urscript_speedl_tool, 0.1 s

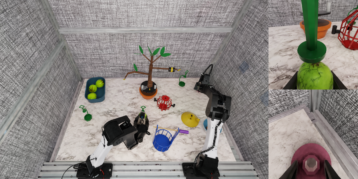R 565 854 728, 38 70 60, 86 -2 -51, 49. L 55 848 455, 19 20 96, 98 1 -20, 51. Camera 887, -1 77 64, 100 1 0

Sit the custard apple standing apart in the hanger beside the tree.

speedl(in_tool([-0.005, -0.001, -0.001, 0.00, 0.00, 0.00]), a=5) # right
rq_move(119) # right
speedl(in_tool([0.000, 0.000, 0.000, 0.00, 0.00, 0.00]), a=5) # left
rq_move(131) # left
